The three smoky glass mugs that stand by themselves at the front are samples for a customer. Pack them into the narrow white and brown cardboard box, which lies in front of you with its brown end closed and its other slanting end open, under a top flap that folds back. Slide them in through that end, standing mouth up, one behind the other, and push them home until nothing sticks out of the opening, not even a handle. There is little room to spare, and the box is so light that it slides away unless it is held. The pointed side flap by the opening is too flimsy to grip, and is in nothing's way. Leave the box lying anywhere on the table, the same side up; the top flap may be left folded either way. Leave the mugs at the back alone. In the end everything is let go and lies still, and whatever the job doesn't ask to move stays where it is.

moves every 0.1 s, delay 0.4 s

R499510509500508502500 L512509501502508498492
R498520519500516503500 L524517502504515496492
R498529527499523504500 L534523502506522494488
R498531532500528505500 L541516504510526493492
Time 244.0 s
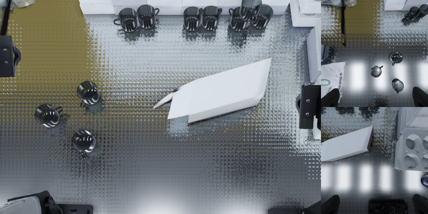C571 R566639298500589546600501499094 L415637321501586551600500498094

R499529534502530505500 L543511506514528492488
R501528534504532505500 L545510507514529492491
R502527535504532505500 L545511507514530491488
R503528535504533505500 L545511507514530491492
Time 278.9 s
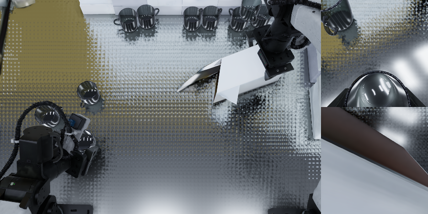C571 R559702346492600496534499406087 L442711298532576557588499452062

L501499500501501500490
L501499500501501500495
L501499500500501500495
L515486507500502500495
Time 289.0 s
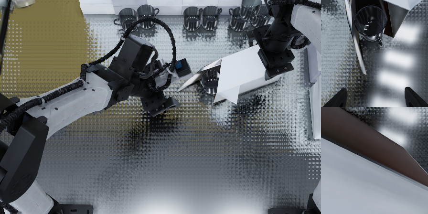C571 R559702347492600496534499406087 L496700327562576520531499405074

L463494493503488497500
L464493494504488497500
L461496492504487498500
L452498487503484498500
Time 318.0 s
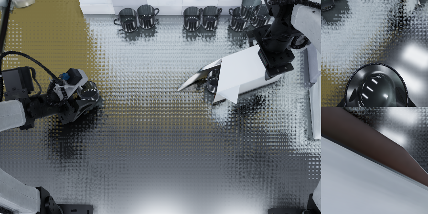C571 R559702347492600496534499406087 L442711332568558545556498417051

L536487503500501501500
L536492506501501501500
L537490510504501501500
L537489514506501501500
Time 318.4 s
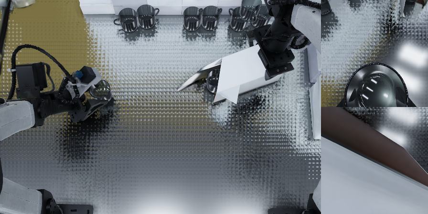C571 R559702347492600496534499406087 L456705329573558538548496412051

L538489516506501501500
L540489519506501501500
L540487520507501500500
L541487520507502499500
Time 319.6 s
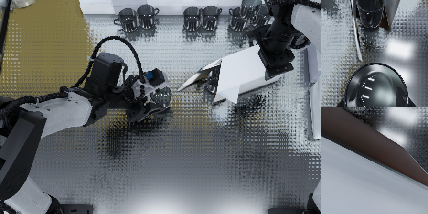C571 R559702347492600496534499406087 L493706325577561518529492405051

L516487516507498498500
L515487516507498498500
L514488516507498498500
L514488516507498498500
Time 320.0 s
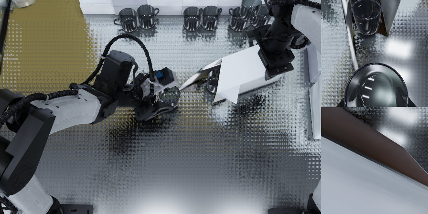C571 R559702347492600496534499406087 L498706326577561516526493404051

L514488516507498498500
L511487516507497498500
L509487516507497498500
L506487516507497498500
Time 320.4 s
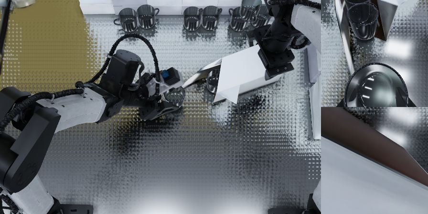C571 R559702347492600496534499406087 L501706326578561515525493403051

L506487516507497498500
L506487516507497498500
L506487516507497498500
L506489514506497498500
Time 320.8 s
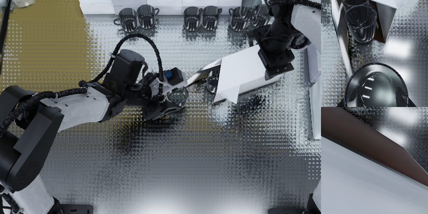C571 R559702347492600496534499406087 L502706326578561515524493403051

L504492509504498498500
L502496505
L501498502
hold
hold
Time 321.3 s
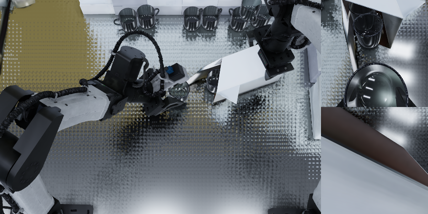C571 R559702347492600496534499406087 L504703329578559519526497404051

hold
hold
L514502505500502500500
L528504510500504500500
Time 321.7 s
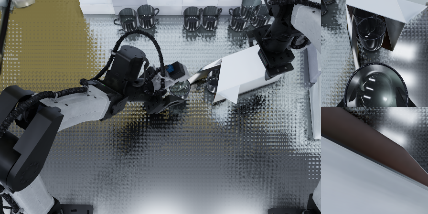C571 R559702347492600496534499406087 L504703330578559521527498404051

L525505509500504500500
L525506507499503501500
L524507507498503502500
L529507510498503502500
L527508507497503502500
L515510501496502503500
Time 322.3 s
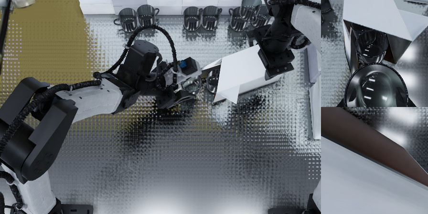C571 R559702347492600496534499406087 L513703333580557518522499403051

L511511500496501504500
L511511499496501504500
L514510499496502503500
R498500499 L515508497497503502500
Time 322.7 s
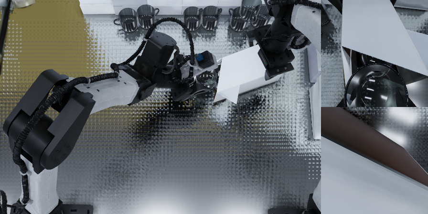C571 R559702347492600496534499406087 L523703338581556516519501402051

L508508495497502502500
L502510496496501502500
L501513496496501503500
L502515497496501502500
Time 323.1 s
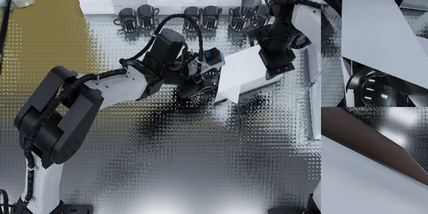C571 R559702347493600496534499406087 L528704339581557515518501402051

L502516496497501502500
L502515495497501502500
L502510496
L501506497
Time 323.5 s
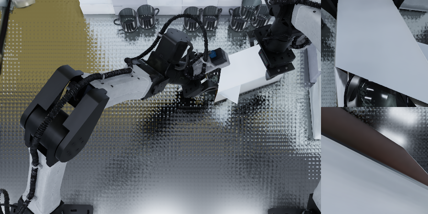C571 R559702347493600496534499406087 L529705340581557515517500402051

L501503498
L500503499
L500503498
L500503499
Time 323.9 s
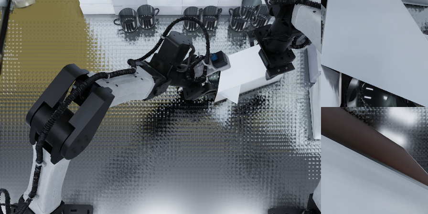C571 R559702347493600496534499406087 L529708339580558513517499401051

L500503498
L500503499
L500502498
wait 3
L500501499500500500515
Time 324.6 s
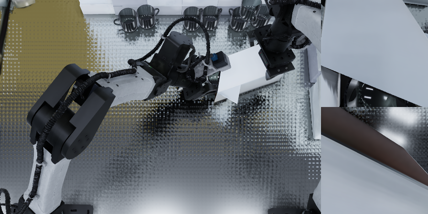C571 R559702347493600496534499406087 L529709339580559513517499401051

L500501499500500500515
L500501499500500500510
L499501500
hold
hold
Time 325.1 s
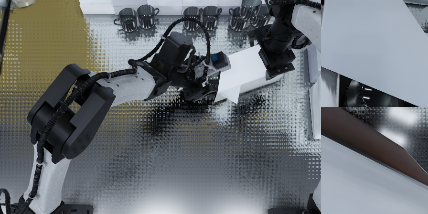C571 R559702347493600496534499406087 L530709338580559513517499401064

L487499497
L475498494
L466498489
L465491489500502498500
L471479493503503495500
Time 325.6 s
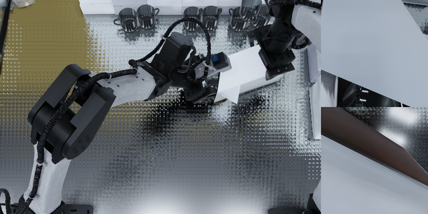C571 R559702347493600496533499406087 L530709338580558513516499401065

L478480492504505493495
L483480491505506492495
L486481491505507492490
L488480493505506492492
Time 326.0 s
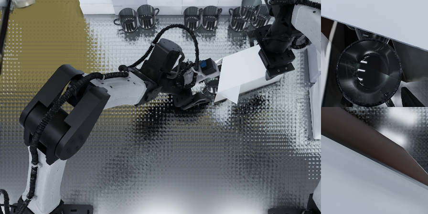C571 R559702347493600496533499406087 L520713336579561512519495402065

L490479494506506492495
L490479493506506492500
L490479493505506492500
L490480493505505493500
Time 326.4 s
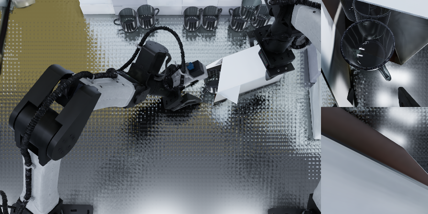C571 R559702347493600496533499406087 L515713334581558510516494402054

L493480495505505494495
L495481495505504495495
L497482496504504496490
L496483496504503496490
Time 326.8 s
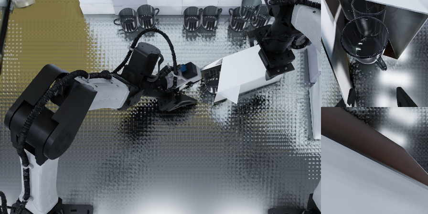C571 R559702346493600496533499406087 L513712333584554509514494401053

L496483496504503497490
L496484496504503497490
L497486498503502497490
L498492498501502498490
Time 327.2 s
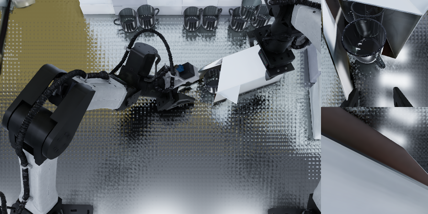C571 R559702346493600496533499406087 L513712333585552508513495401040

L498499498500501500490
L499502498499501501490
L499502498499500501490
L499502498499500501491
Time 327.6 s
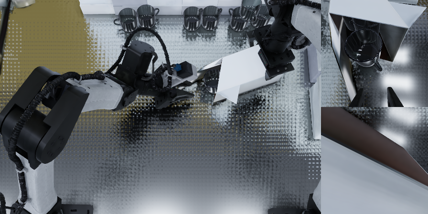C571 R559702346492600496533499406087 L512707332587549508511498401026

L499502499499500501493
L500502499499500501495
L500501499499499501495
hold
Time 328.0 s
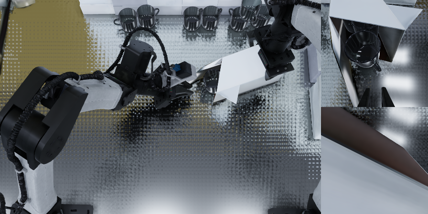C571 R559702346492600496533499406087 L512707332587549508510499400011

hold
hold
hold
hold
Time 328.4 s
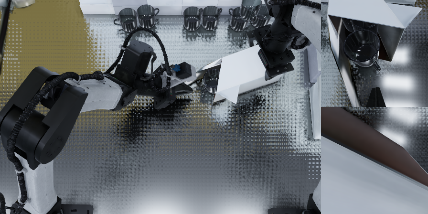C571 R559702346492600496533499406087 L512707332587549508510498400000

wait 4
L499501502
hold
L511503507
L523504511
L531505517
L537509519
L534516516
L530518514497499502500
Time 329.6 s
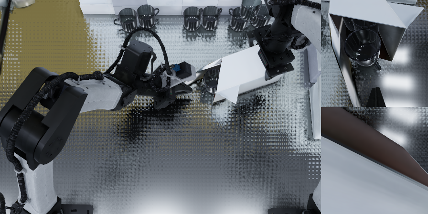C571 R559702346492600496533499406087 L513706333586550509511498401000

L530517514497499502500
L531515514
L529515511
L526515509
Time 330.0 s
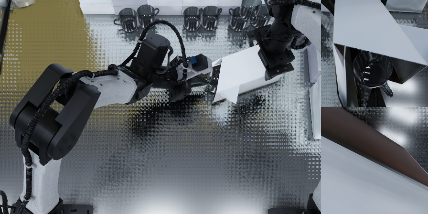C571 R559702346492600496533499406087 L523705337587549509510500401000

L523516507
L521517507
L516517505
L511516504
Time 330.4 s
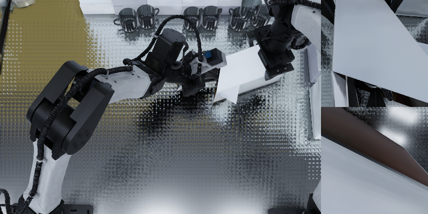C571 R559702346492600496533499406087 L531706340587549509511499401000

L494514497
L479512492
L476512490
L471500489
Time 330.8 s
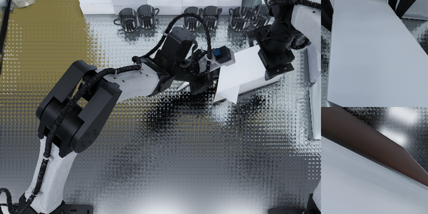C571 R559702346492600496533499406087 L535706342586549509512499401000

L468485494505502496500
L471485493505503496500
L474477492506503495500
L477473490506503494500
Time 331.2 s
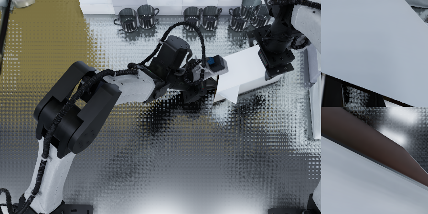C571 R559702346492600496533499406087 L528712337584554508513494401000

L476472487506503494500
L485476493506504494500
L479473490506503495500
L470469484505502496500
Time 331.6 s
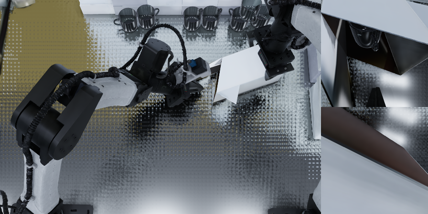C571 R559702346492600496533499406087 L517709333583555510516493402000

L475474485504502496500
L488482492503503497500
L500496496501505498500
L501504495499505499500
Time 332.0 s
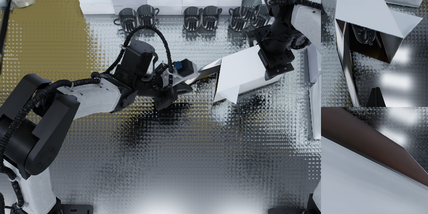C571 R559702346492600496533499406087 L508702329584553513518496402000

L501504496500505499500
L502503496500505499500
L501503497500504499500
L501504499
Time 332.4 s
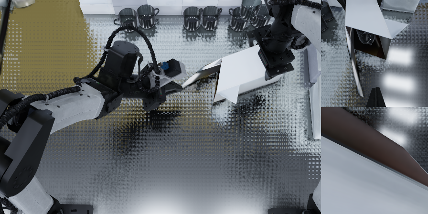C571 R559702346492600496533499406087 L505696328585551515519498402000

L500504501
L500505501
L500503502
L501500502
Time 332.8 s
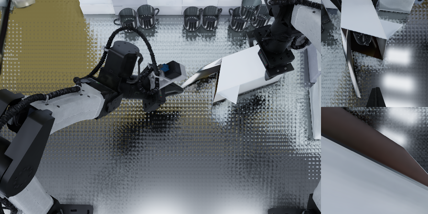C571 R559702346492600496533499406087 L505696327586549513515499401000

L501499502
L501499502
L501499502
L501498502
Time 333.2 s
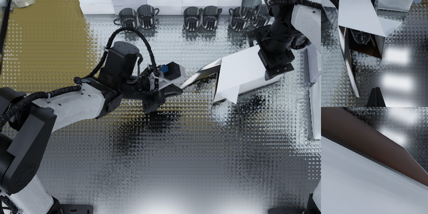C571 R559702346492600496533499406087 L505697327586550511514498401000

L501498502
L501498502
R500500500500500500514 L498492501500499500524
R500500500500500500508 L496486500500499500524
R500493500502500500506 L493481498500499500538
R500486501504501500500 L492474498501500499524
R501480500505501501500 L492467497502500498535
R501473500507501501500 L493464496503501498524
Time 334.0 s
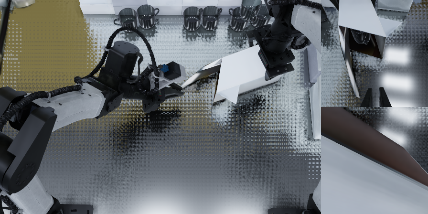C571 R559702346492600496534499406094 L505697327586550511515497401023

R499463499510501502500 L493466494503501498535
R496455499513501503500 L493468494502501499524
R495457498512501503500 L494476494502501499512
R494464499511501503500 L496482495
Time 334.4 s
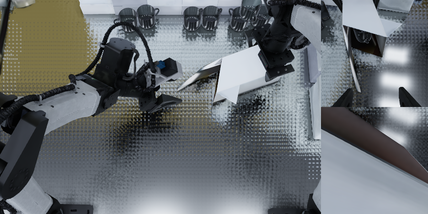C571 R559701346492600497534500406094 L502693327585551512516496401070

R496474500508502502500 L498487495
R497481499506503502500 L499488496
R497482500506503502500 L499487497502501499500
R498480501507503502500 L499486497503501499500
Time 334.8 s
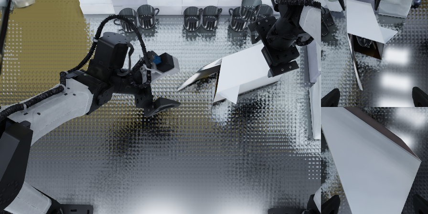C571 R557690346490599507535510407094 L501688327585551512516496401093

R497478502507504502500 L499487498503501498500
R497477502508504502500 L500491499
R498480502507504502500 L500496500
R499483503506504502500
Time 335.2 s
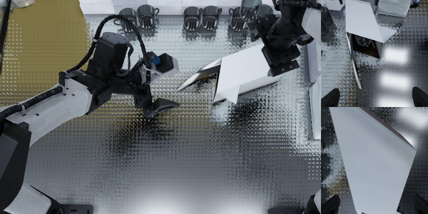C571 R556688344489599508536512408094 L500687326585551511516496401093

R500486503505504502500
R500488503505504502500
R500488503505504502500
R501488503505504502500
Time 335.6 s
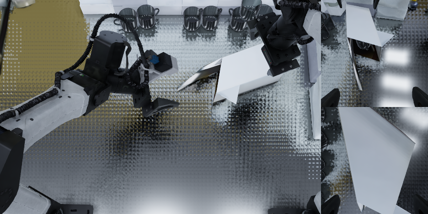C571 R555685344489599511537515408094 L500684326586549512515498401093

R500488505505504502500
R500492506504503501500
R500497505502502501500
R500500504
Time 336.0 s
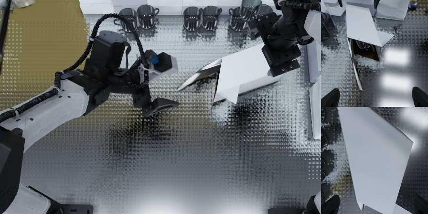C571 R555684344489599512536515408094 L500684326586549512515498401093

R500500504
R500500503
R500500502
hold
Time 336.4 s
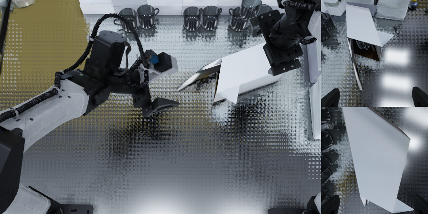C571 R555682344488598514533517407094 L500684326586549512515498401093

hold
hold
hold
hold
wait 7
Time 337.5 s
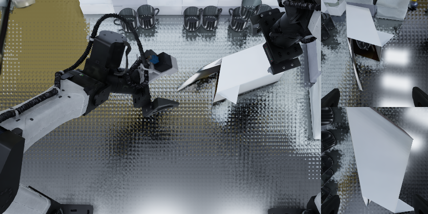C571 R555682344488598515533519407094 L500684326586549512515498401093

done
